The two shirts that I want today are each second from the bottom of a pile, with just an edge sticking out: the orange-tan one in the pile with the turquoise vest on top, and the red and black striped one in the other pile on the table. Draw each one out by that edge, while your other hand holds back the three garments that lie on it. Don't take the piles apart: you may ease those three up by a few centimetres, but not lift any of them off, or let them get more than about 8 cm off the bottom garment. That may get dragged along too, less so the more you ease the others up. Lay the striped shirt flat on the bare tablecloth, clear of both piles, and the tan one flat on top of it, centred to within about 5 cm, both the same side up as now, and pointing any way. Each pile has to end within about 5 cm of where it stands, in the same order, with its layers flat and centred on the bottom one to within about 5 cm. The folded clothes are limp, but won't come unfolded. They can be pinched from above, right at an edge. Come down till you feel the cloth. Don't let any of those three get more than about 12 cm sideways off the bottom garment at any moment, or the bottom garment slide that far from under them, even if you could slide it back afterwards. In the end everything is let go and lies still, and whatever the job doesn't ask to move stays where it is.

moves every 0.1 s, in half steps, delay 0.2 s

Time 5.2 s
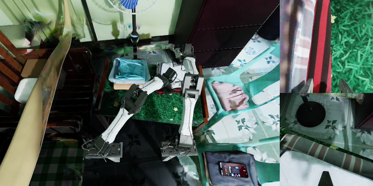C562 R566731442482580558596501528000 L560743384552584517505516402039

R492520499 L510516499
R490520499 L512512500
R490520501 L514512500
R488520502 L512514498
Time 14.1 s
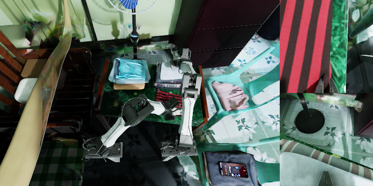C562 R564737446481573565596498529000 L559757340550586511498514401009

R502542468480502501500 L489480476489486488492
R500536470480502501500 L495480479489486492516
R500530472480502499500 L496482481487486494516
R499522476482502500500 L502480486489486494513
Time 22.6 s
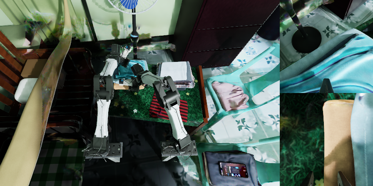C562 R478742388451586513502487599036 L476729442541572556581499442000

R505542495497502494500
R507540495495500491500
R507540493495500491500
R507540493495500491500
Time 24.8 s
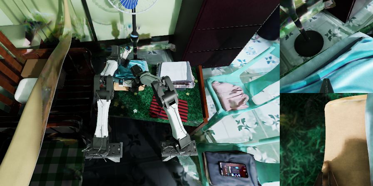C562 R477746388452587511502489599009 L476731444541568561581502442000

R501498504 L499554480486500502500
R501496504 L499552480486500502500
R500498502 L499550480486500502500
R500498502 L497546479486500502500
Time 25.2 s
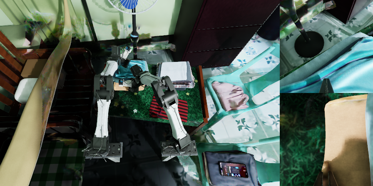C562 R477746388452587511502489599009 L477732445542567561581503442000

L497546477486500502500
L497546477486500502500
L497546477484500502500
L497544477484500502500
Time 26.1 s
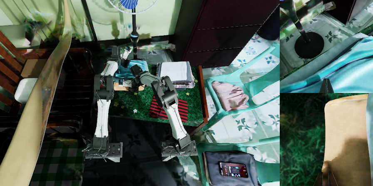C562 R477746388453587511502489599009 L477732445542565563581503442000

R500474427 L494550469479498503500
R498478409 L494552469479498503500
R497490389494498499492 L494552469479498503500
R495502370490496499492 L494552467477498505500
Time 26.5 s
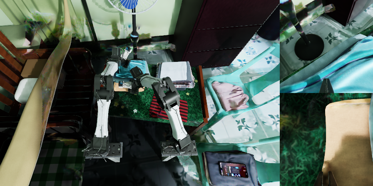C562 R477743383453586517504483598009 L477732445543564563581503441000

R494514364486496498492 L492552467477498505500
R492520366484494500492 L490552468479498505500
R490526378484496502492 L490550470479496505500
R488526393485496506492 L491546475481496506500
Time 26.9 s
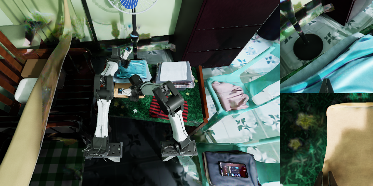C562 R478746366455588515504485599009 L478733444544565562581502441000

R485518419489500509492 L491544475481498506500
R482508437492500511492 L491544475481496506500
R482498453494500511492 L491540477483498506500
R486496458495498509492 L491540477483498506500
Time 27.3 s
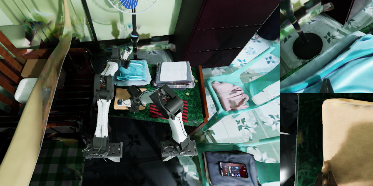C562 R478753351457590508505493600009 L478733444544565562581502441000

R488492468495496507492 L491540477483496506500
R492492471495496507492 L491540477483498506500
R492492473495494507492 L491540477483498506500
R494492473495494507492 L491540477483496506500
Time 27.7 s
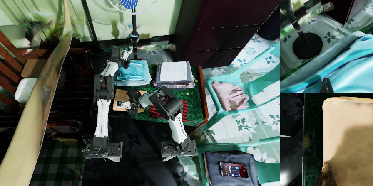C562 R477754350456589509507493600009 L478733444544565562581502441000

R493490475495494505492 L491540477483498506500
R493490475495494505492 L491540477483498506500
R493492475493494505492 L491540477483498506500
R494492483495496505492 L491540477483498506500
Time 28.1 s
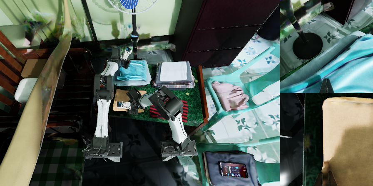C562 R477754349456589509506493600009 L478733444544565562581502441000

R495492491496496503492 L491540477483496506500
R494492497 L491540477483496506500
R496494501 L491540477483498506500
R495494505 L491540477483498506500
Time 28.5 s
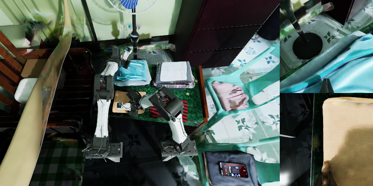C562 R477754346454589505504496600009 L478733444544565562581502441000

R495494507 L491540477483498506500
R495494507 L491540477483496506500
R495494507 L491540477483498506500
R495494507 L491540477483498506500
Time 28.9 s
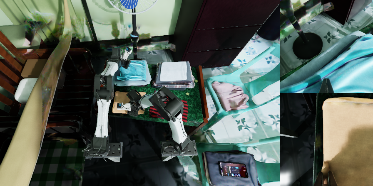C562 R477754345454589504504497600009 L478733444544565562581502441000

R495494507 L491540479483498506500
R495494507 L491540477483498506500
R495494507 L491540477483496506500
R497496508 L491540477483496506500
R497498506 L491540477483498506500
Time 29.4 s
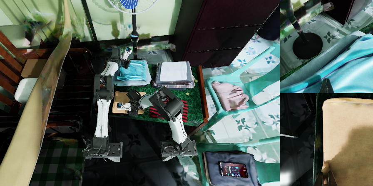C562 R477753345454589504504497600009 L478733444544565562581502441000

R499498504 L491540477483498506500
R499498504 L491540477483498506500
L491540477483498506500
L491540477483496506500
L491540477483496506500
L491540477483498506500
R499500504502502500520 L492534481483498506500
R500502502502502500520 L492528485483498506500
R500502502502502500516 L493520489485498506500
R504504497 L495514491485498504500
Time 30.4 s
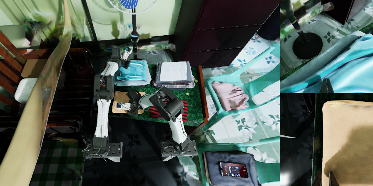C562 R476753346453588506504496600028 L478733444544566561581501441000

R507506495 L495502491487496504500
R509508493 L495490493489498505500
R507496493 L495468493491498505500
R507486493 L495446495492498503500
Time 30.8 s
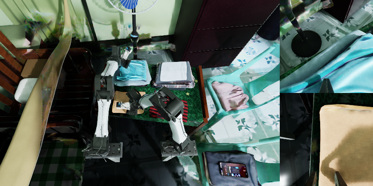C562 R475752347452588507504494600028 L478733444543568559581499441000

R509454491 L492410485496498503500
R511428491 L491378481
R533424494494508497500 L479374449499490504514
R553430497493514495500 L466366421497480506509
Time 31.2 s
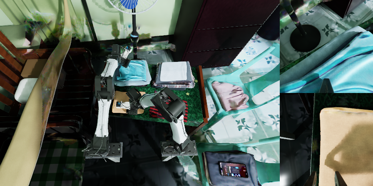C562 R476746347452587508504494600028 L477733442541574553581496442000

R589464496487538492500 L454372393497472510512
R618496494481560489500 L447376396503466510500
R646518491478576487500 L443392399507464511511
R656520497477582489500 L440402405509464511508
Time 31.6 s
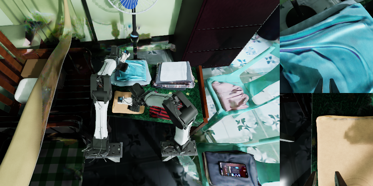C562 R484734348452587514517493598028 L471729420531586541587492452015

R659512505481586491505 L438412407507462511513
R661508506483588492505 L434418406506458513510
R655508501483588492505 L435434411504458513512
R652512496481586491500 L437452411503458510507
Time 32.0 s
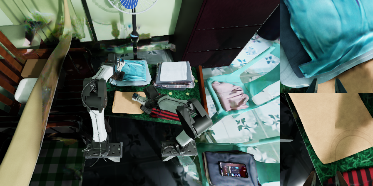C562 R508734348464589526555498583032 L462728397517592535595495468031

R642516493481586491500 L446480420507466507500
R637520488479586493500 L451502427509474505500
R633524486479582493500 L460522450516480502500
R635526484481578493500 L471530478522482501500
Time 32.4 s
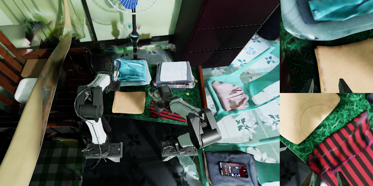C562 R530733350479591535585500552035 L454734375506597525599498485037

R648534482482568496500 L477524505528486502500
R658538481484558498500 L483516520530488502500
R660548479486554498500 L486496541532490500500
R648558482488548500500 L488488547530490500500
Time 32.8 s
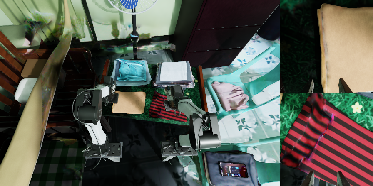C562 R554735351494593535599501514035 L451747362503598520600499491037

R620562482488538500500 L491476551528492500500
R601554487492532501500 L493468550524494499500
R569538495496522501500 L494464548522496499500
R548526502498514502500 L494464546520498499500
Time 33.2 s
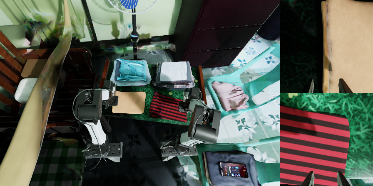C562 R577743348504595530599500486035 L450750362502597524600499494037

R527516506500506502500 L494464544520498501500
R515510508 L494464542520498501500
R507508505 L497466538518498500500
R504508503 L498468532516498500500
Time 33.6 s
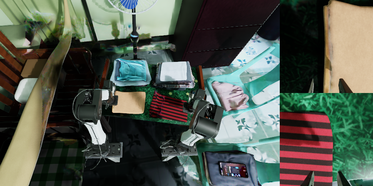C562 R582745347506595530598500480035 L450750363502596526600500495037

R502510500 L498470528512500500500
R502510500 L499476522510500499500
R502508500 L500486512
hold
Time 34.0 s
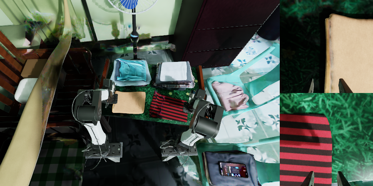C562 R583746348506595529598500480035 L449746367502595532600500495037

L501502496
L501504494
L501504494
L501504494
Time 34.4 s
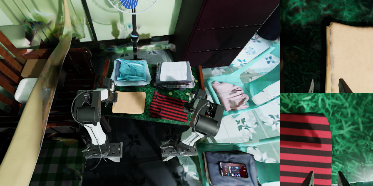C562 R583746348505596529598501480035 L449746368502594533600500495037

L501504494
L501504494
L501504494
L501504496
L501504496
L501504496
L501504496
L501504496
L501502496
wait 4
R502504502
R503510504
R503510506
R505510511
R506510513
R508508515502498498500
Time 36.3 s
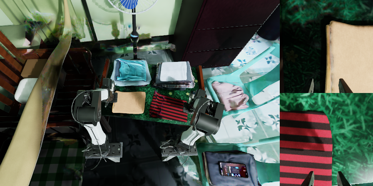C562 R583748348504596528598501480035 L449746368502594533600500495037

R506510513
R506510513
R505510511
R505512509
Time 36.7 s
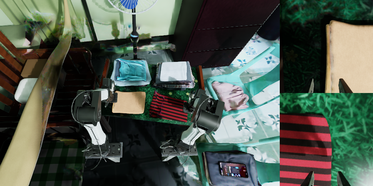C562 R584750349504596528598501480035 L449746368502594533600500495037

R505512511
R505510511
R503512508
R503512508
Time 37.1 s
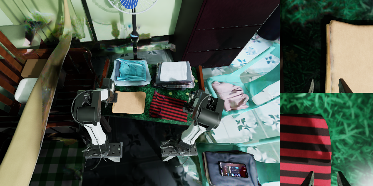C562 R584753350504596527598501480035 L449746368502594533600500495037

R501512506
R501514504
R500516502
R500516500
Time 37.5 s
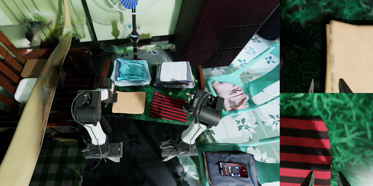C562 R584754351505596528598501480035 L449746368502594533600500495037

R498518498
R497518496
R497518494
R500500500
